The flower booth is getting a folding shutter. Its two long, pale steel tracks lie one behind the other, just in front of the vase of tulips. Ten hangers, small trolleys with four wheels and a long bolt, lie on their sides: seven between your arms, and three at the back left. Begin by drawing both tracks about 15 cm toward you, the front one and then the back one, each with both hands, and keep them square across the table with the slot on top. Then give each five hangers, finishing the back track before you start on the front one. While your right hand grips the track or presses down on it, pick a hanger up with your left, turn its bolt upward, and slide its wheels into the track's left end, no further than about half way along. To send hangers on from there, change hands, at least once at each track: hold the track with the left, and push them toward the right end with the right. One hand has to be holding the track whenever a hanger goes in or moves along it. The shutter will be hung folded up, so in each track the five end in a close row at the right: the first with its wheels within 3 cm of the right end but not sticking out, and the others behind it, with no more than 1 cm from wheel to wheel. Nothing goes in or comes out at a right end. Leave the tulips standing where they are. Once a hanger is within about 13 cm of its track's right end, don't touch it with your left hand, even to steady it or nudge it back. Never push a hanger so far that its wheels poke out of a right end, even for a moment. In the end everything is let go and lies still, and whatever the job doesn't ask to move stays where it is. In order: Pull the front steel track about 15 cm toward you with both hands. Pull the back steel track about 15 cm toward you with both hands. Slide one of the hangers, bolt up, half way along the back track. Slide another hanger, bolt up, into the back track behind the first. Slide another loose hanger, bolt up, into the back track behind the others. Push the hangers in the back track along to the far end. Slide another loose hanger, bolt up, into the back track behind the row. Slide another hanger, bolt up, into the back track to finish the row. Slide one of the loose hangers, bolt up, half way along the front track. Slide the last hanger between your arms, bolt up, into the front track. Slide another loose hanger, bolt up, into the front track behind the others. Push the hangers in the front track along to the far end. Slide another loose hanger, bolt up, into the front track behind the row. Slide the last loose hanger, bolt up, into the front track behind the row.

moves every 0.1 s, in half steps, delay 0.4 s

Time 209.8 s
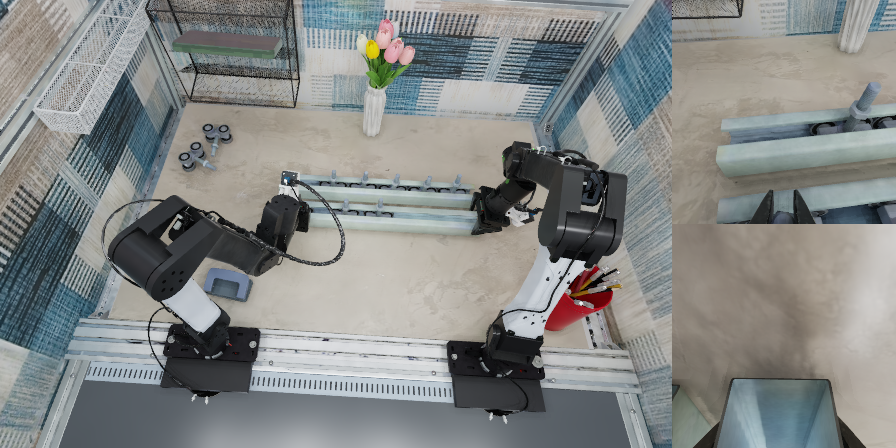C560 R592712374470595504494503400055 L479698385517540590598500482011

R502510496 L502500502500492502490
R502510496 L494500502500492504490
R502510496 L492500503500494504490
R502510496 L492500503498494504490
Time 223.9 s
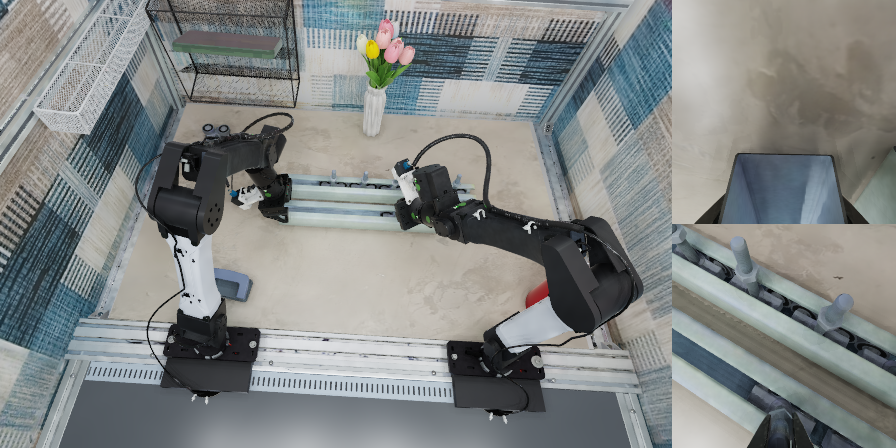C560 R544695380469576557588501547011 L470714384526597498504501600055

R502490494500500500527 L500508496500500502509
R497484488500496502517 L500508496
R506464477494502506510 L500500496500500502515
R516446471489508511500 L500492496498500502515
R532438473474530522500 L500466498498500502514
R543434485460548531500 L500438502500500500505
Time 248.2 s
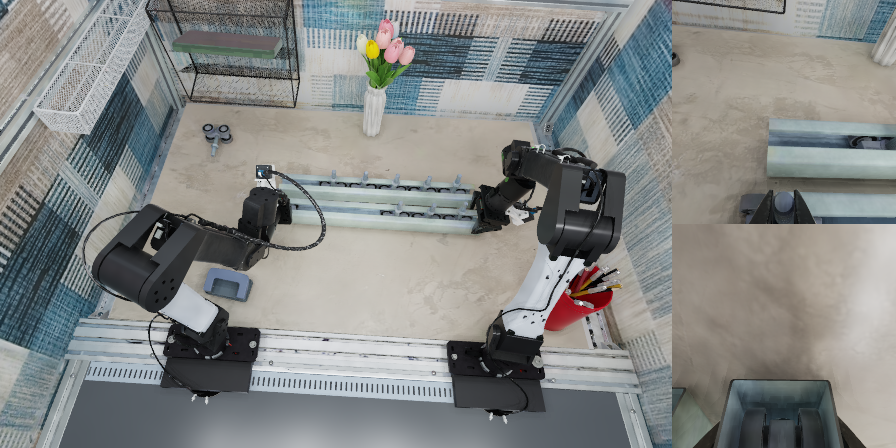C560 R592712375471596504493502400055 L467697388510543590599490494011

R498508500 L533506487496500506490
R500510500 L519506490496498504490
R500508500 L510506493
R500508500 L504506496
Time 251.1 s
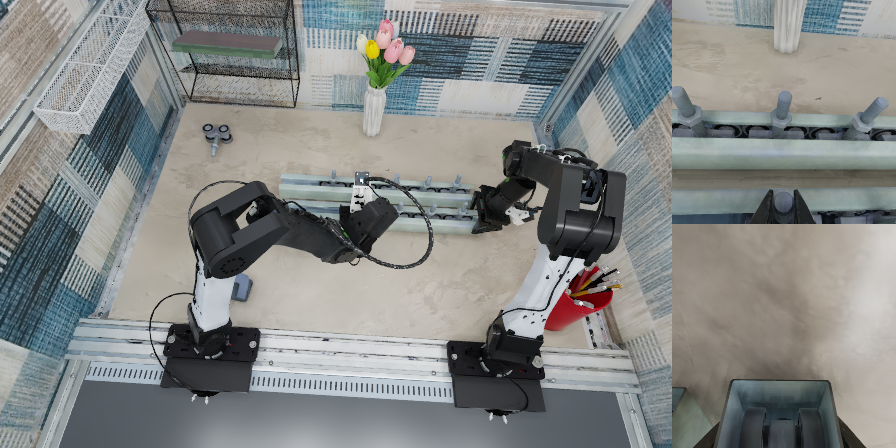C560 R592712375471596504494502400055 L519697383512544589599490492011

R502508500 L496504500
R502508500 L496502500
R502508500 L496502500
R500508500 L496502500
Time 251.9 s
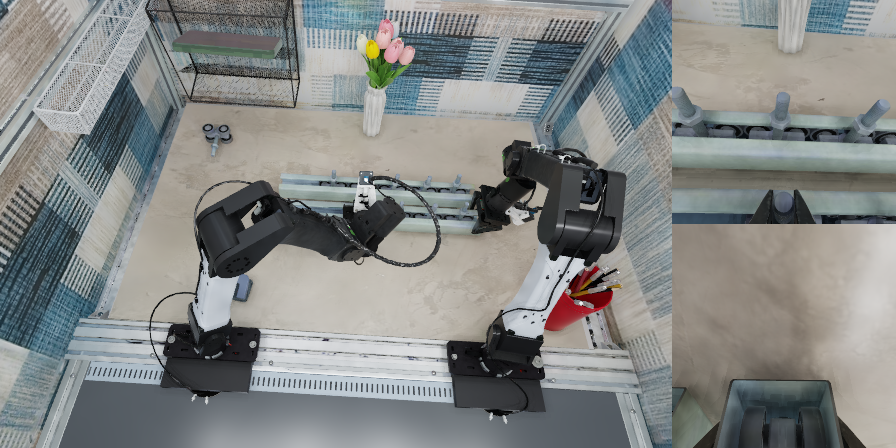C560 R592712375471596504494502400055 L520697384508545589600492495011

R502508500
R500508500
R500508500
R502508500
R502508500
R502508500
R500508500 L498502500500500502514
R502508500 L498502500500500502510
R502508500 L495488492502498502524
R502508500 L488492479496500506515
R500508500 L473480468491500513509
R500508500 L461462463489502515500
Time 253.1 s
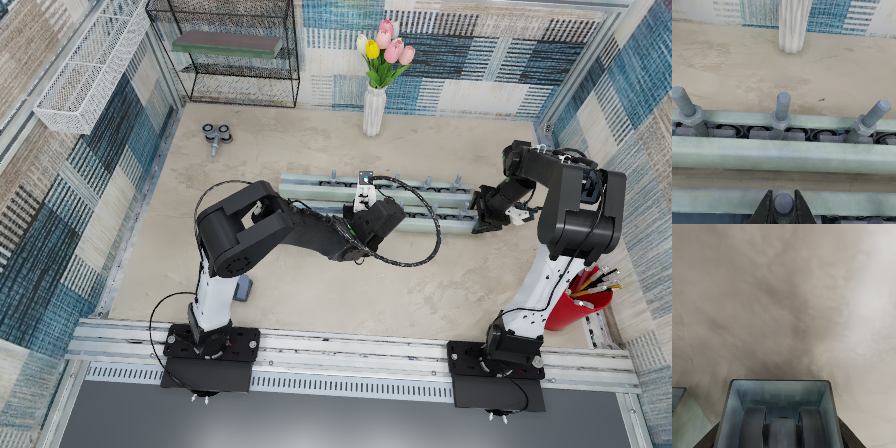C560 R592712375471596504494502400055 L521696384508544590599491495017

R500508500 L423470484482502525500
R502508500 L390490505477502534500
R502508500 L356528525467504545507
R502508500 L331562539458504553507
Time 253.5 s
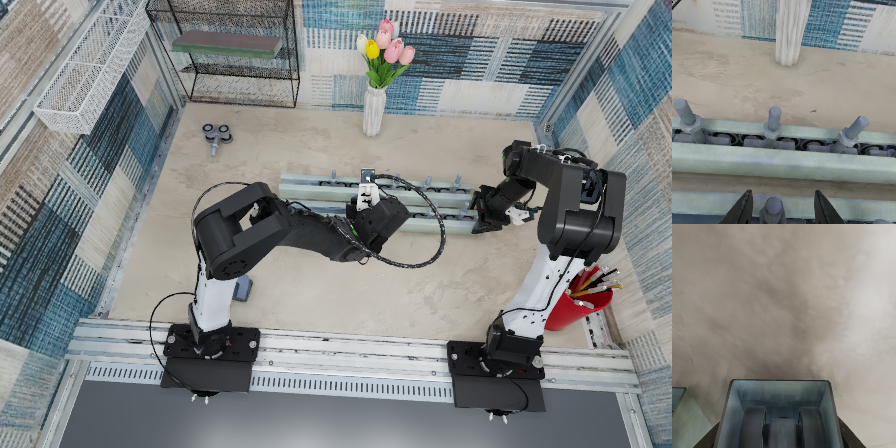C560 R592712375471596504494502400055 L521691382508541591599489496036

R502508500 L328576538454510554511
R500508500 L338574533452514550508
R500508500 L346568528451518542505
R500508500 L352564526451520536500
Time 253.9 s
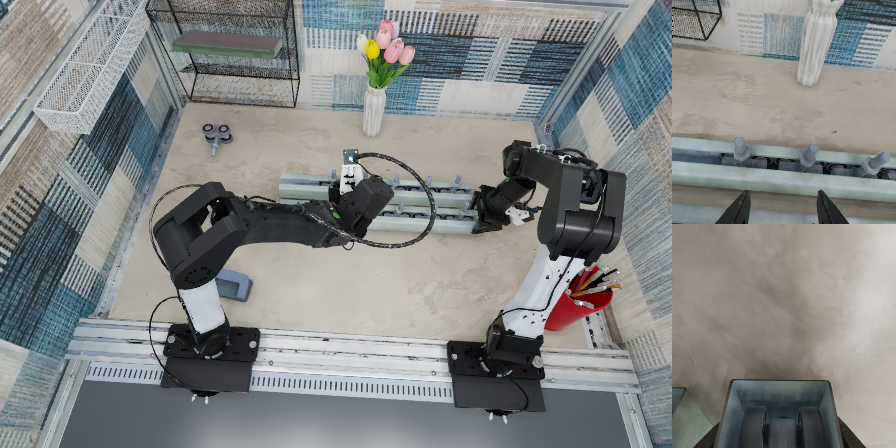C560 R592712375471596504494502400055 L508681387502544590600493501040

R502508500 L353564524450520530500
R502508500 L357564523450522526500
R502508500 L364556527451524520500
R502508500 L370548532455524514500
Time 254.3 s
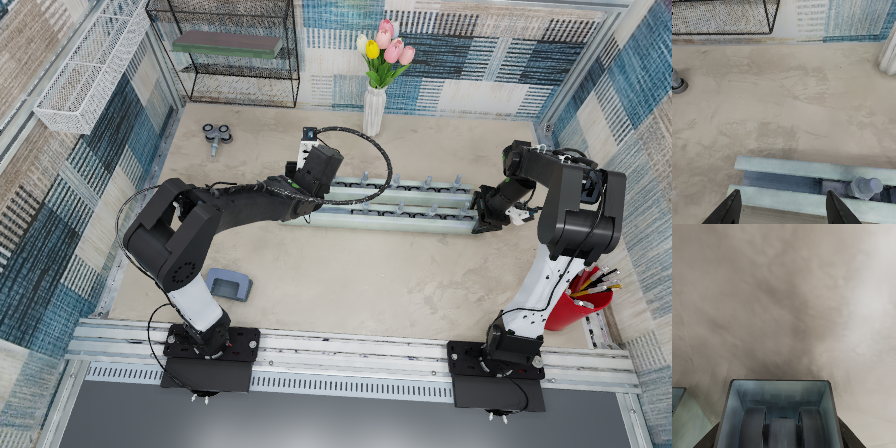C560 R592712375471596504494502400055 L483684398490553584599510506049

R500508500 L376554534457524509500
R500508500 L376566530454524506500
R500508500 L380570527456524501500
R502508500 L384566527460522497500
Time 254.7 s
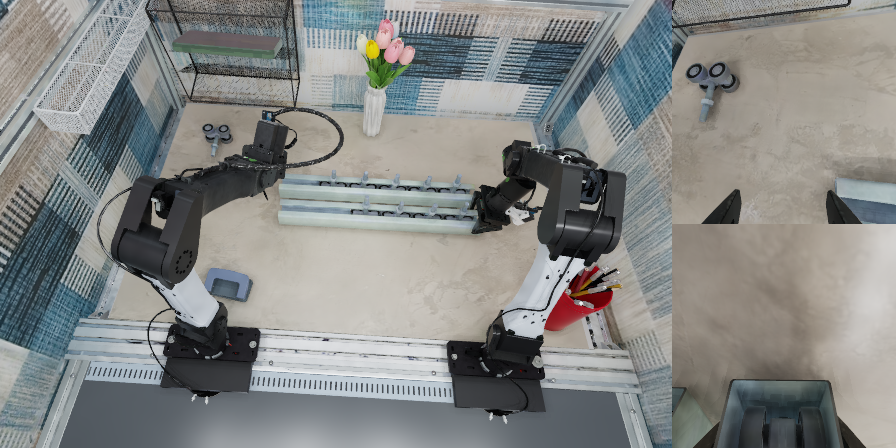C560 R592712375471596504494502400055 L453687409480564574597523506050

R502508500 L411568515465520495500
R502508500 L438572505469518492500
R502508500 L479574486473518490500
R500508500 L500568478477514490500
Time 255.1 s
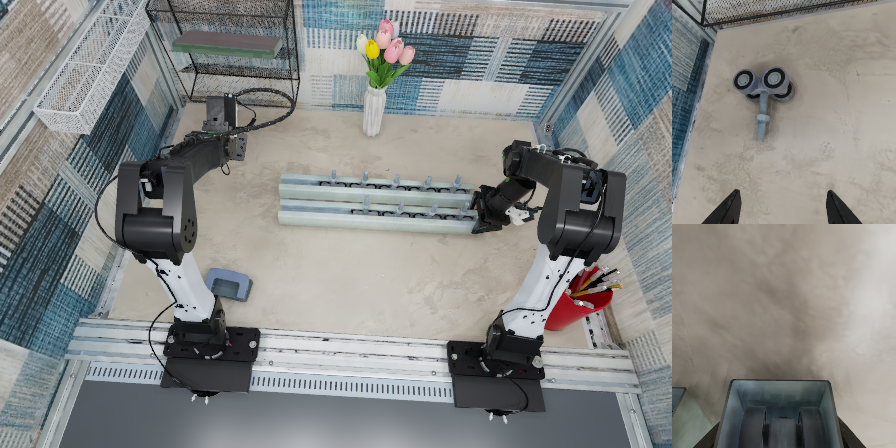C560 R592712375471596504494502400055 L427689420476571566596529503050

R500508500 L516556473479514490500
R502508500 L518548473481512489500
R502508500 L518548473481510489500
R502508500 L516548473483510489500
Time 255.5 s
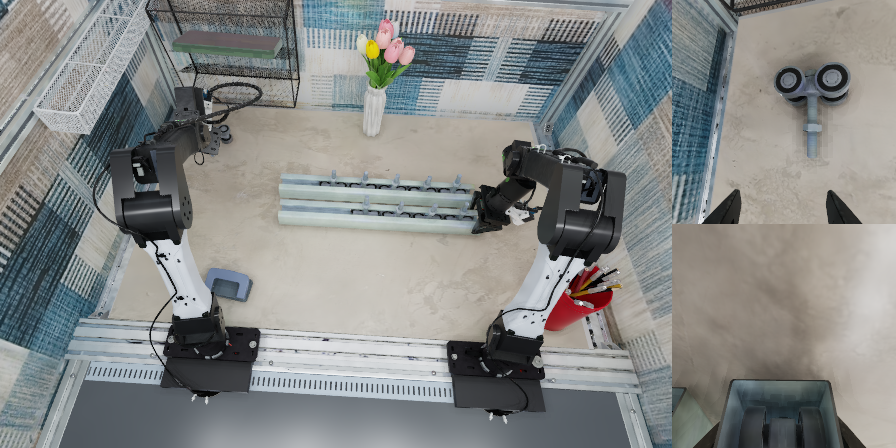C560 R592712375471596504494502400055 L413693425475575562595530501050

R500508500 L516548473483510489500
R502508500 L516548473483510489500
R502508500 L518546473483510491500
R502508500 L512538475485506493500
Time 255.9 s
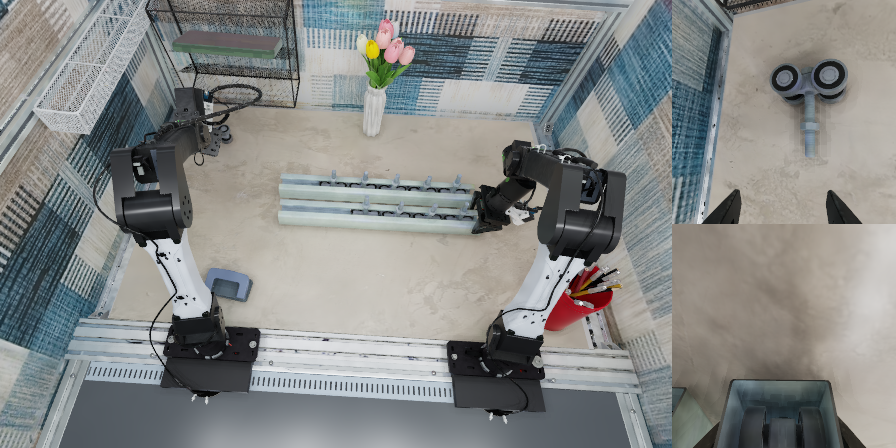C560 R592712375471596504494502400055 L413693425476575562595530500050

R500508500 L507526481490504495500
R500508500 L501510492
R500508500 L498502498
R502508500 L496498500
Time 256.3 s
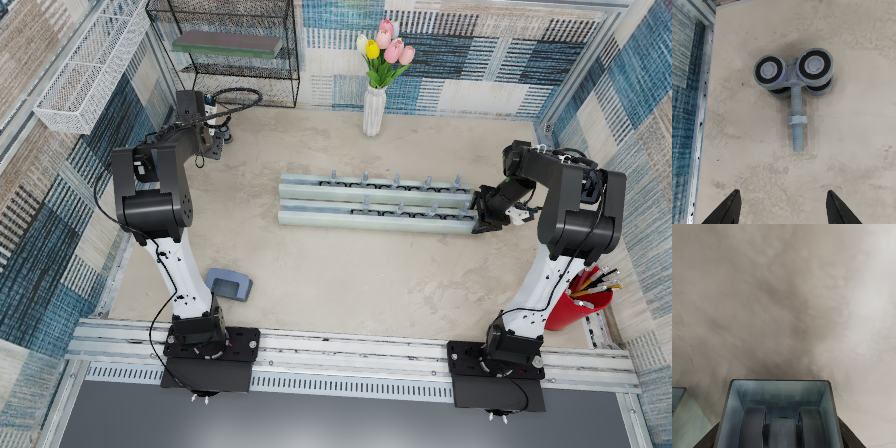C560 R592712375471596504494502400055 L415697424481578559596527495050

R502508500 L494498500
R502508500 L496498500
R502508500
R500508500
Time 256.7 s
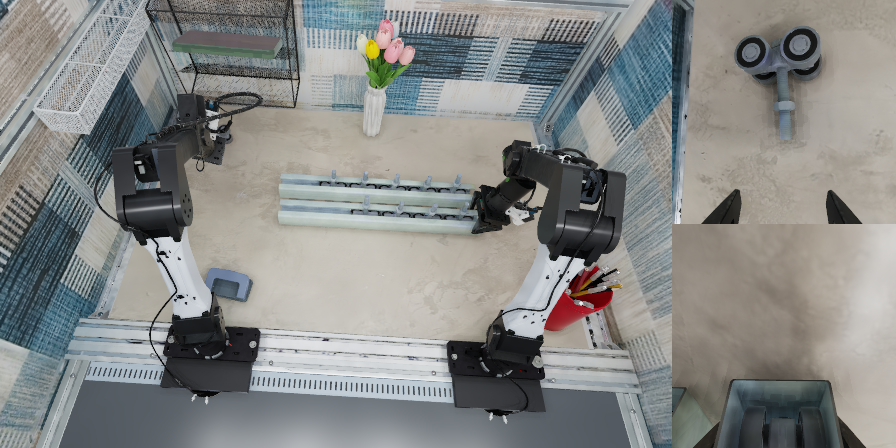C560 R592712375471596504494502400055 L416699422484581557596525492050

R500508500
R500508500 L497510514502496502493
R502508500 L494524529504492502493
R502508500 L494542547504488502486
R502508500 L493548563506486502489
R502508500 L488538573510488501491
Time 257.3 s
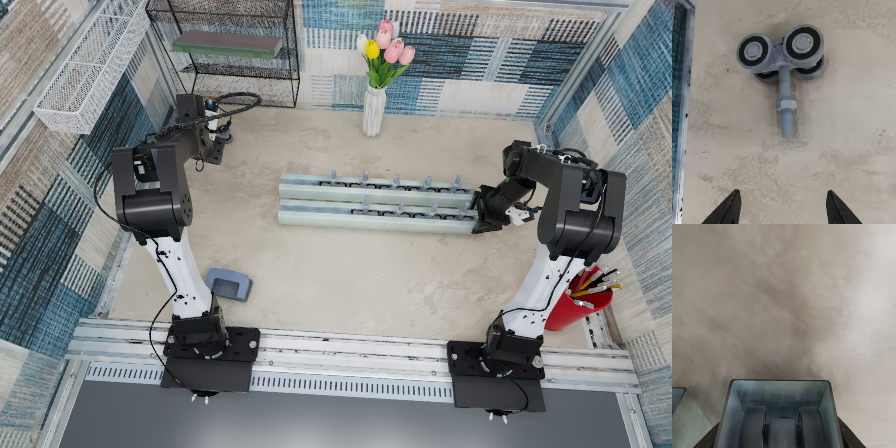C560 R592712375471596504494502400055 L416700422484581556596525492049

R500508500 L486528577514492503500
R500508500 L491514565514494503500
R500508500 L492508551512496503500
R502508500 L493492537510496503500
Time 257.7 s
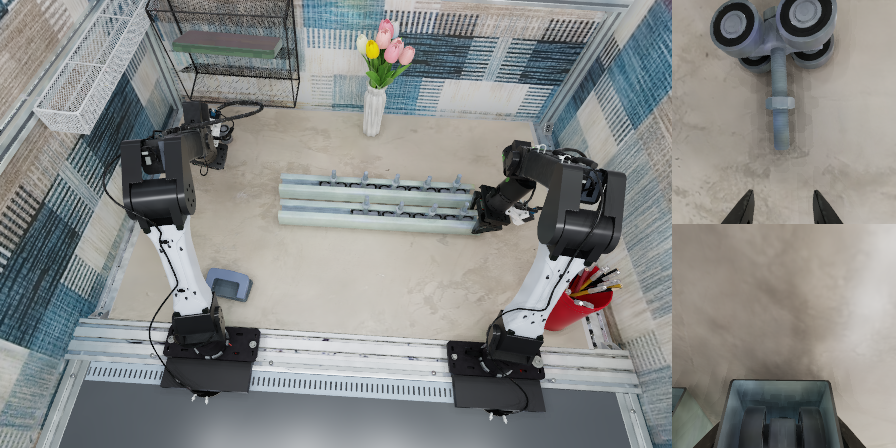C560 R592712375471596504494502400055 L414711425482584552597524494033

R502508500 L496492526508496501500
R502508500 L498490520506496502500
R502508500 L499490518506496502500
R502508500 L499490518506496502500
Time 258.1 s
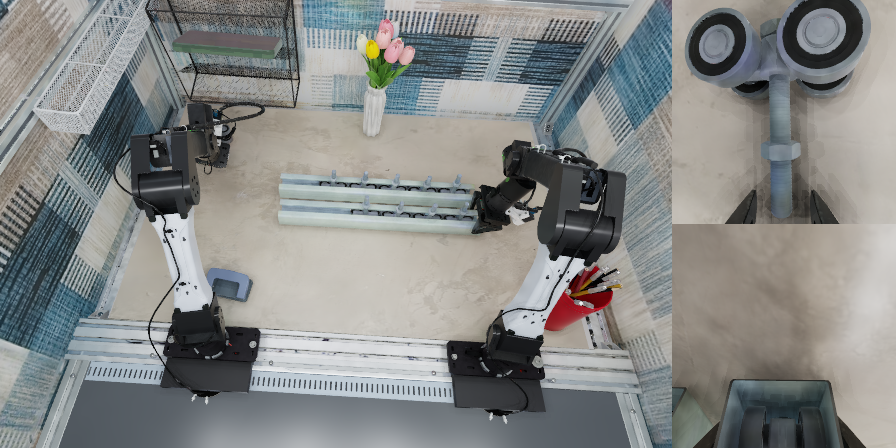C560 R592712375471596504494502400055 L413717432481582553597524496031

R500508500 L499490516506496502500
R500508500 L497492514504496502500
R500508500 L499492510
R502508500 L501492508
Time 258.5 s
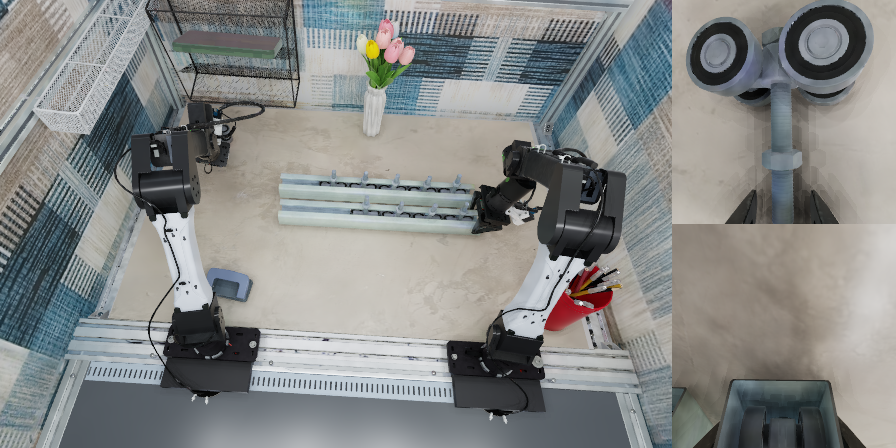C560 R592712375471596504494502400055 L413717433481582554597525496031

R502508500 L502494504
R502508500 L504496504
R502508500 L504496502
R502508500 L502496502
